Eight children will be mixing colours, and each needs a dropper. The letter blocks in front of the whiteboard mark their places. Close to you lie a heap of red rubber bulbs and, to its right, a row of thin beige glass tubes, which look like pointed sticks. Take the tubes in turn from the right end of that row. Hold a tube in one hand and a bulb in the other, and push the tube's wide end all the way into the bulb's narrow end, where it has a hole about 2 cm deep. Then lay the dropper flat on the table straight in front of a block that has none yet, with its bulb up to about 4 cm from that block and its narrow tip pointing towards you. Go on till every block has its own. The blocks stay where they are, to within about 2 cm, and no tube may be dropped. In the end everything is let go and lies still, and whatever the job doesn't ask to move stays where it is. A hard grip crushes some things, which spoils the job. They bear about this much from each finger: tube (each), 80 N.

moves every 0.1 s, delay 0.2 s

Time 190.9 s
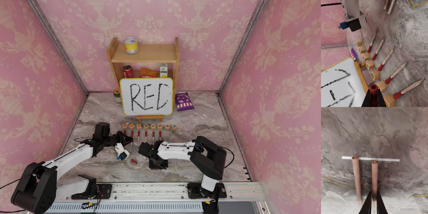C551 R497719312500600501600500504006 L459694344579553532454585474010

R506510497
R506510497
R506510497498500498507
R506509497
R506507497
R506499497 L504500501
R506491497 L508501502
R506481498497496503500 L520503505501501499500
R506471499496491509500 L531506508
R504464503495488516500 L540508512502502499500
R503463504494485520500 L543505516503501499500
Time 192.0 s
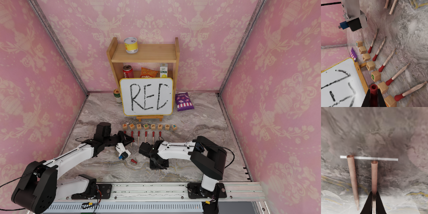C551 R499717312500600499600500506005 L463695344579554530453584473010

R504475500494486515500 L534498518505499498500
R505482501493484514500 L535497518505499497500
R506484503493483516500 L538499517505499497500
R505485503494486515500 L534501513504500498500
R504484507495484518500 L534501511504500498500
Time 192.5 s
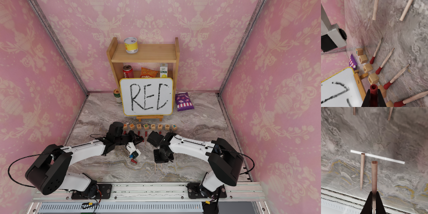C551 R501707317482598493597519517005 L477699347580554528452584475010

R500484508495482519500 L531499510504499498500
R499486506496484518500 L528499508503499498500
R495487508496485517500 L521499505502499498500
R489487508497485517500 L514499505
R487488510496486516500 L512500504
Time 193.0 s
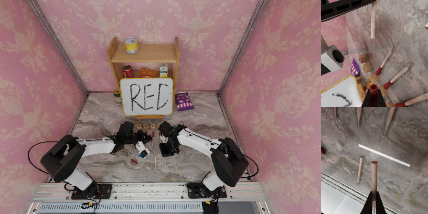C551 R505705323468594486590535527005 L487700349580553528453585477010

R487488510498489515500 L511500503
R486488507499492512500 L509500502
R486488505499494509500 L507499502
R485488507499496508500 L506500502
R486489508499497507500 L506500502
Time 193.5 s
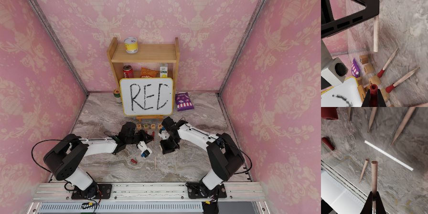C551 R503704327461590479583544535005 L489700349580552529453585476010

R488490507499498506500 L505500501
R489491506499498505500 L503499501
R491491503499499505500
R492491502499499505500
R493491500499499505500
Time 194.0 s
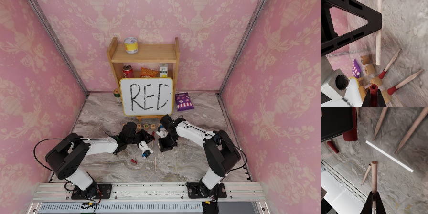C551 R501704329460589479582545536005 L490700350581551530454586477010

R493491500499499505500
R493491500499499505500
R493491500499499505500
R494492501499499505500
R496494500500499504500
R498497500
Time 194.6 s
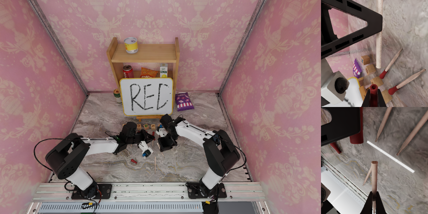C551 R500702330458588478580547536005 L490700350581551530454586477010

hold
hold
hold
hold
R499498503501500500490 L500500499500500500490
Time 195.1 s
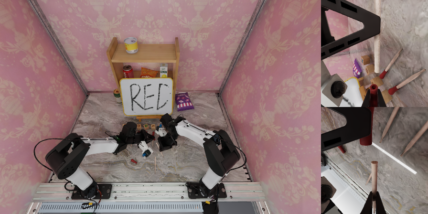C551 R499702329456587477579549536005 L490700350581551530454586477010

R497497505
R496496507501499500496
R495496508
R496499506500498499496
R499502503
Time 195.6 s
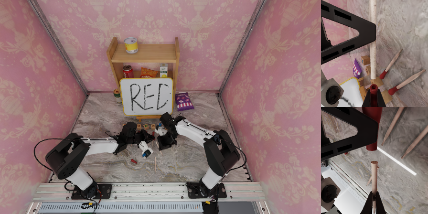C551 R498700331455587479578550538005 L490700350581551530454586478010

R501503500
R501503499
R501503500
R500503500
R500503500
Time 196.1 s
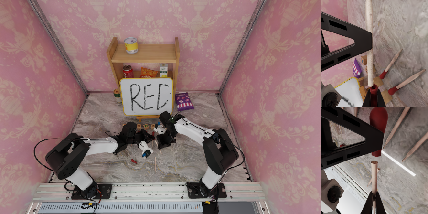C551 R498699332456587478578549539005 L490700350581551530454586478009

R500503500
R501502500
hold
hold
hold
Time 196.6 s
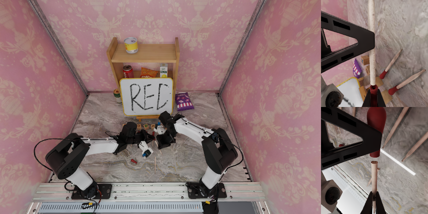C551 R498700332456587477578549538005 L490700350581551530454586477009

R500500501
R499500502500502500496
R499500502
R499500503
R498500504
R498500504
R498500504
R498500504
R498500504
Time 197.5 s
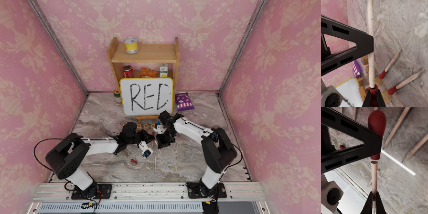C551 R497700333456587478578549538005 L490700350581551530454586477009

R498500504
R498501504
R497500505
R497500506499502499496
R497500506
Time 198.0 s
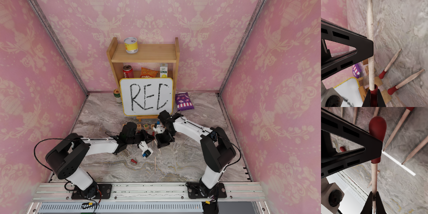C551 R496700334457587477578549538005 L490700350580552530454586477009

R497500506
R498500504
R498500504
R498500505
R497500505
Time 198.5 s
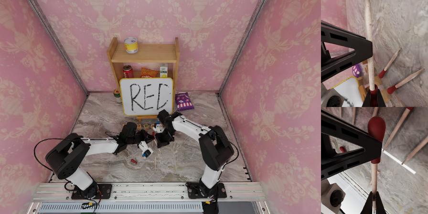C551 R496700334457587476579549537005 L490701350580552531454586477009

R497500505
R498501504
R498501504
R498501504
R499501504
R499501504
R499501504
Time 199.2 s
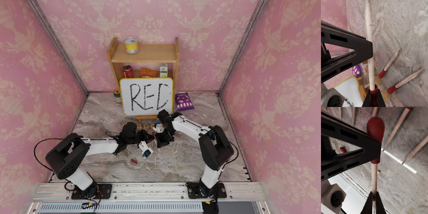C551 R496700334457587475580549536005 L490701350580552531454586477009

R499500503
R499500503
R499500503
R502499496 L499501502
R503499495 L499501503
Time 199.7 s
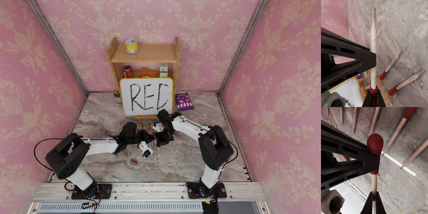C551 R495700336456587479579549537005 L491700349581551529454586478009

R503499494 L499501503
R501499498 L499501503
R499499502498500500496 L499501503
R498499505 L498501503
R497500506 L499501503
R497500507 L499501502
R497500508
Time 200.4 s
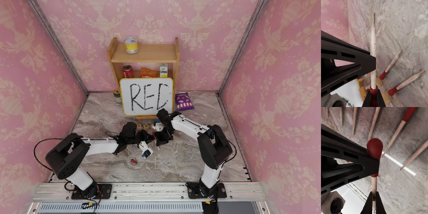C551 R495700337457588478580548536005 L490700350581551529454586478009

R498500507500501501496
R499500505
R499500504
R499500503
R499500503
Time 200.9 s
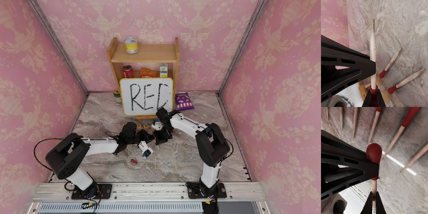C551 R494700339457587477580549535005 L490700350580551531454586477009

R500500503
R500500503
R499500503
R499500503
R499500502
R500500502
R499500502
R500500502
R499500502
R500500502
L500501498
L501501498500501500514
L501501498500501500514
L501501498500501500512
R501501494497499499496 L498502503
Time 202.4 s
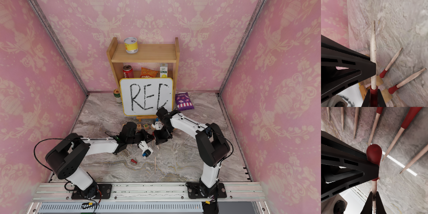C551 R493700341455587481579549536005 L491700349582550528454586478022

R502501489496498498496 L497502506502497502500
R502501489495498498496 L497502506502497502500
R502500490496499498496 L490498503502497502500
R502500492497499499496 L483493500502497502500
R504501496499501497496 L475491494498494506500
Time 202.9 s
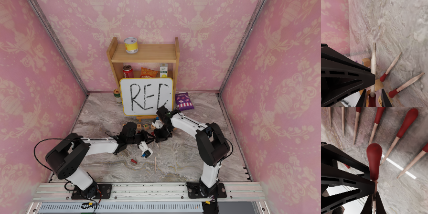C551 R494700342455587481580549535005 L491700349582551527454586478022

R506503499500503495496 L469490490494491510500
R513506505503508490496 L468497487489488515500
R519509509505512485496 L467506484484485519500
R524513512506516481496 L469512483482484521500
R528515513507518479496 L471512481481483521500
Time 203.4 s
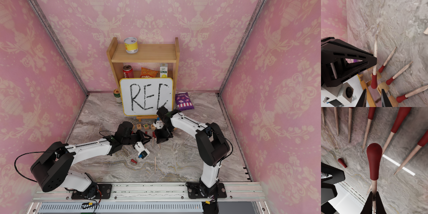C551 R496702342461590483585543531005 L483695345575559530448580470022

R528517513508519478496 L471514479482482522500
R529520512508519477496 L471515478482482522500
R527523513508519477496 L471516478483481522500
R526526513508520477496 L471515479483481521500
R523531512507517480496 L472515479483481521500
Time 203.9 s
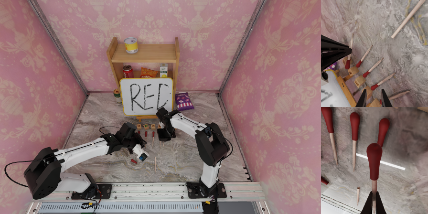C551 R505706347482598495597519515005 L476698337553581526438558447022

R521533511506513484496 L472516479483481522500
R517529509505508489496 L472519478483481523500
R512524508504505493496 L472520477483482523500
R509515507504503496496 L472520478483482523500
R507509505504503497496 L473519479484482522500
